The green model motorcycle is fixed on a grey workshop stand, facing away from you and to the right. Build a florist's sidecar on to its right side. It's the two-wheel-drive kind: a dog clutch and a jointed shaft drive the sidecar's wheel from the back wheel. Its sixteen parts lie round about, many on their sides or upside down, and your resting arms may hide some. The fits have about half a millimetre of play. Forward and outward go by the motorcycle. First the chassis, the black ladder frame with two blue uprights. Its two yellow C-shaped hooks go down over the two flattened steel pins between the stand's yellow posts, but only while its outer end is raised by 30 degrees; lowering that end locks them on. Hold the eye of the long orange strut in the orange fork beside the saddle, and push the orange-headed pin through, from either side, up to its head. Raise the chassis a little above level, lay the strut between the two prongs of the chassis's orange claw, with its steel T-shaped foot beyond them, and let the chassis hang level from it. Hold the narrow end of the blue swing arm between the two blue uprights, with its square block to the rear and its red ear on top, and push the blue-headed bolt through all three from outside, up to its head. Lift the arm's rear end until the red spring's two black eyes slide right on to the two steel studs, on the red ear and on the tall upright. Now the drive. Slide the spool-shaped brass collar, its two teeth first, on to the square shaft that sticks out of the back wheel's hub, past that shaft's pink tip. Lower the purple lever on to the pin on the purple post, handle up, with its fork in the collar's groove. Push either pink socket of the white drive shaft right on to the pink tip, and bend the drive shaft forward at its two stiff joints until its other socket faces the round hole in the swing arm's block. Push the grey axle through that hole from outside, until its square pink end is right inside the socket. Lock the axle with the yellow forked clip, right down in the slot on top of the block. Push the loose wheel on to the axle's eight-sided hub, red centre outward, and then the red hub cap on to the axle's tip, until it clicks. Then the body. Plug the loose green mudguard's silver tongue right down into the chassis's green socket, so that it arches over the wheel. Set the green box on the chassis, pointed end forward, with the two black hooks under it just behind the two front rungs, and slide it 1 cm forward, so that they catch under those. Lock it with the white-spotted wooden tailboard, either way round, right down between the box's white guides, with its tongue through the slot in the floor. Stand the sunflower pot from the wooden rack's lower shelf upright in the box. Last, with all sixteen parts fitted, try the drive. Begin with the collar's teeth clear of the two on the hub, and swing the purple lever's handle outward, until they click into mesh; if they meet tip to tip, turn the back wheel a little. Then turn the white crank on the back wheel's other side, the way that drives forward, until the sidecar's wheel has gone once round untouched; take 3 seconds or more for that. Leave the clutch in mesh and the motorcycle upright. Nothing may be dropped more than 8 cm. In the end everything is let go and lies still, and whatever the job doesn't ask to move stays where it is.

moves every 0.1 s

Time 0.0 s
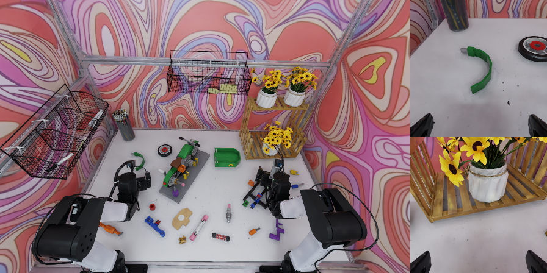C546 R583690375517531593598502481093 L422693370480542589598508518094

R498483496497499500500 L502483497498501500500
R496465492494498500500 L504465495496501499500
R490458482488496500500 L512457488491504498500
R485463475482494500500 L518459483485505497500
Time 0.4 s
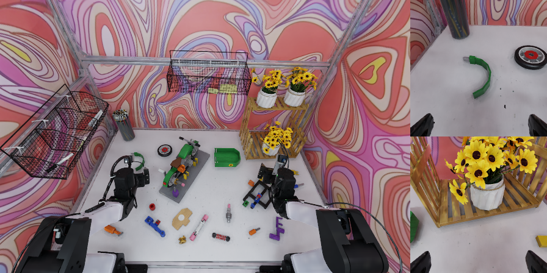C546 R583680373516533593598502482093 L422684369481542588598508518094

R480486466472492500500 L523481473476507497500
R479504458465491500500 L524498465469507497500
R480508454463491499500 L523503460466507497500
R480503451464491500500 L523498459467507496500
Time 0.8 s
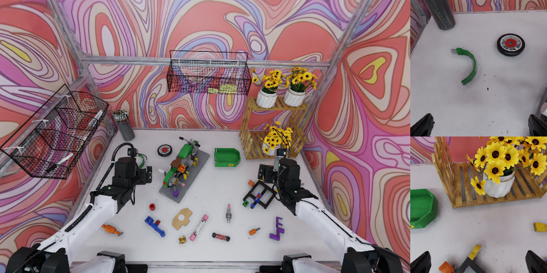C546 R577671366509551585600499490093 L430674363489559580599508508094

R480497450465492500500 L522491459470507496500
R481494449466492500500 L522488458471507496500
R487499459474495500500 L515495465478504497500
R489500460476495500500 L513496467479503497500
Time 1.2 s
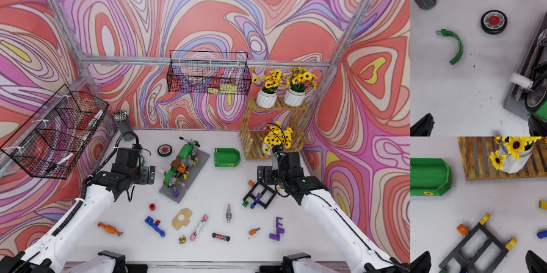C546 R571666354502574567600498500093 L437667354497577563600506497094

R490501462477495500500 L512499469479503498500
R489494467479495500500 L513493473481503498500
R491493476486497500500 L510492480487502498500
R493495477487497500500 L508494481489502498500
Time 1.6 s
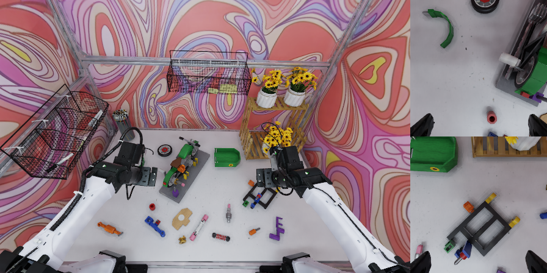C546 R568665347499585553600499504093 L440665348500586551600504493094

R494497478488498500500 L507496482489501498500
R493493482489498500500 L508493485490501498500
R493492484491498500500 L507492487492501498500
R494493485492498500500 L506492488493501499500
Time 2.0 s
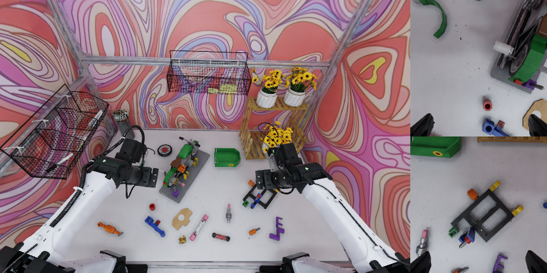C546 R566664343498589545600499507093 L442664345502590543600502491094

R495494485492498500500 L505493488493501499500
R495493486493498501500 L506493489494501499500
R495493488493498501500 L505493490494501499500
R496494490495499501500 L504495491495500499500
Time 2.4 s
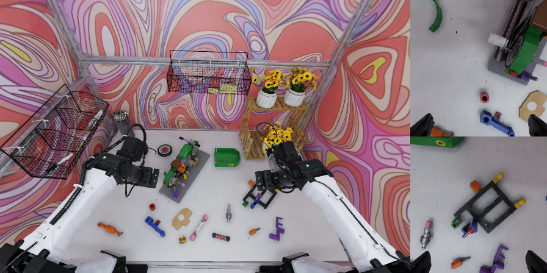C546 R565663340497592540600500508093 L444663343503592538599501489094

R497496492497499500500 L502495494497500499500
R497496494 L501497495
R498496495 L501496496
R498496496 L501496497
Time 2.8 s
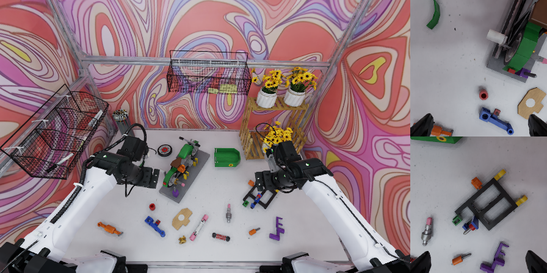C546 R565663339496592538600500509093 L444663342504593537599501488094

R498496497 L501496497
R499495498 L501496498
R500496499 L501497499
R500498499 L500498499
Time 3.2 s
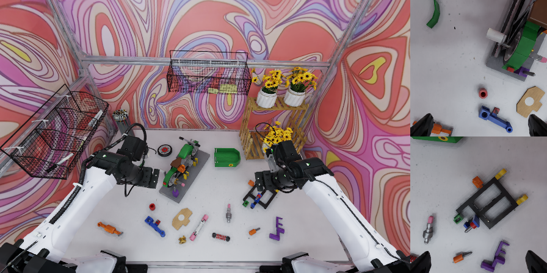C546 R564662339496593538600500509093 L444662342504593536599500489094

hold
hold
hold
hold
R497504497504505499460
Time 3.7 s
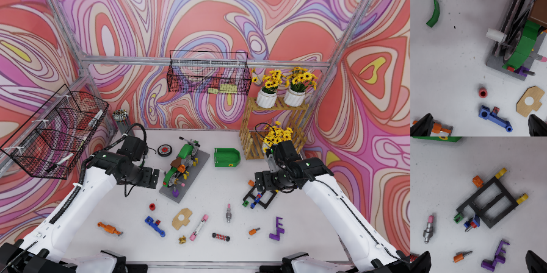C546 R564662338496593538600500509084 L444662342504593536599500489094

R495509493507509498460
R494515493511515497468
R498520496514520495488
R500520502517524495493
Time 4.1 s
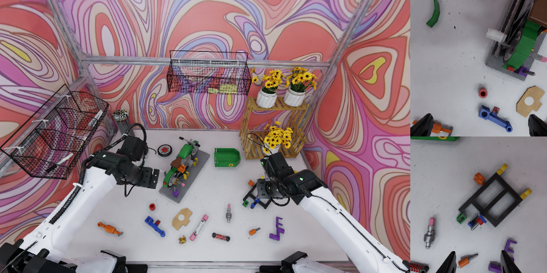C546 R560666334503589545600496501043 L444662342504593536599500489094

R502520506519527495500
R503517508521529495500
R504516508522529495500
R505516508522529495500
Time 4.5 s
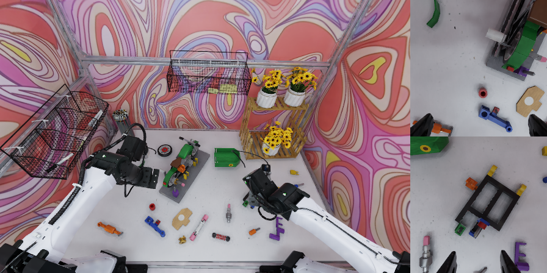C546 R557673333518581556598492479042 L444662342504593536599500489094

R507518507522530495500
R507519506522530494500
R507518505523529494500
R508517504523528494500
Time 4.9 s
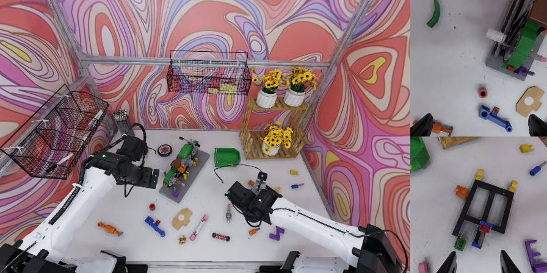C546 R556680334537569562589492455042 L444662342504593536599500489094

R510517503523527494500
R511514501521524494500
R511511501519521494500
R511503501515514495500
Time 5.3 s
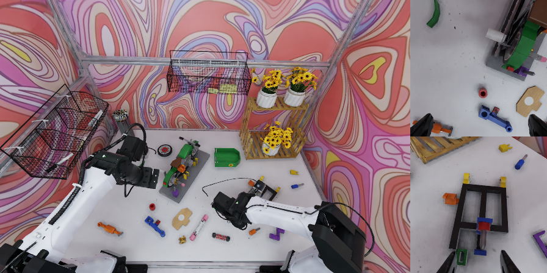C546 R556687334553558562577497436042 L444662342504593536599500489094

R510500503511509496500
R509499503508505496500
R509503502505503494500
R509506502503502493500
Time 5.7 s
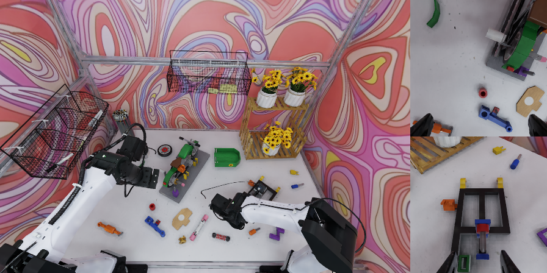C546 R556688335556555562573503431042 L444662342504593536599500489094

R509507502502501493500
R509508502502501493500
R510506501501500493500
R512505500500500493500
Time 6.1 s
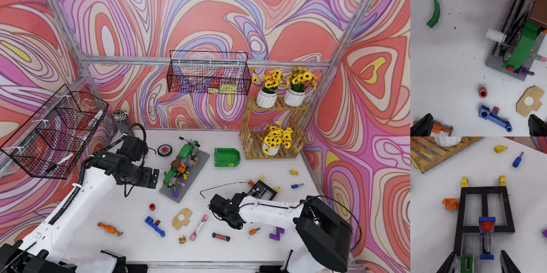C546 R555689336556554563572505431042 L444662342504593536599500489094

R512503499500500492500
R512502499500500492500
R512501499500500492500
R512501499500500492500
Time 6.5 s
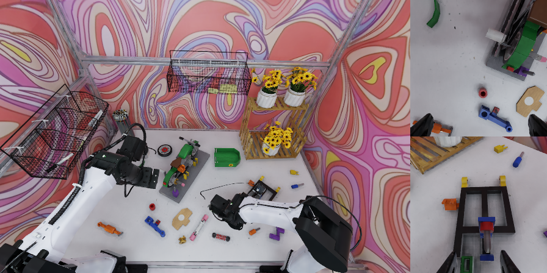C546 R556690336557553563572505431042 L444662342504593536599500489094

R510501499499500493500
R508501499499500494500
R505500499499500496500
R503500499499500497500
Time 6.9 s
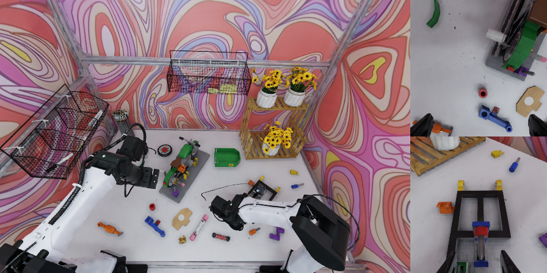C546 R558690336559550563572501431042 L444662342504593536599500489094

R502500499
hold
hold
hold
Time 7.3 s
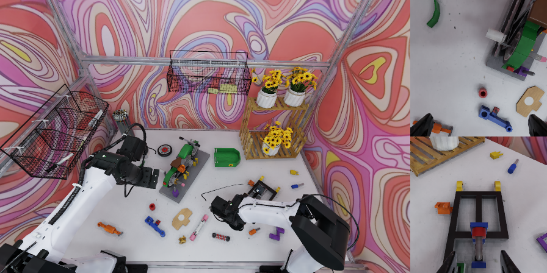C546 R558690335560550563572500431042 L444662342504593536599500489094

hold
R503505506500499501500
R505509511
R504508511
R500505513502498503500
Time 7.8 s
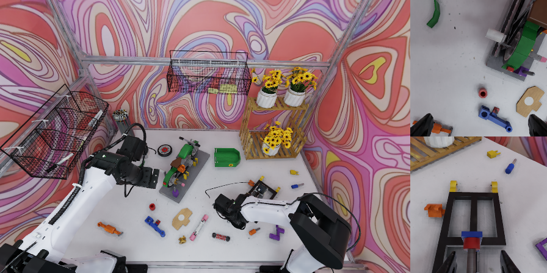C546 R562693337561550561572497431042 L444662342504593536599500489094

R499504513503498504500
R500504512503498504500
R500502512503498504500
R497499510504498504500
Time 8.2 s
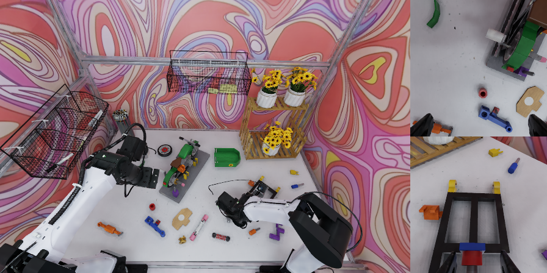C546 R564695339561550561572495431042 L444662342504593536599500489094

R497498509504499504500
R499499509504499504500
R501500508504500504500
R500499507504500504500
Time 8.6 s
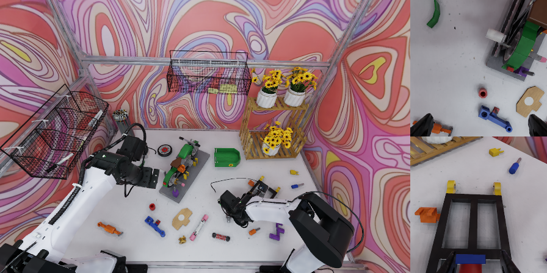C546 R565697340561551561573495431042 L444662342504593536599500489094

R496496506504500504500
R495495506504499504500
R495495505504500504500
R495495505504500504500
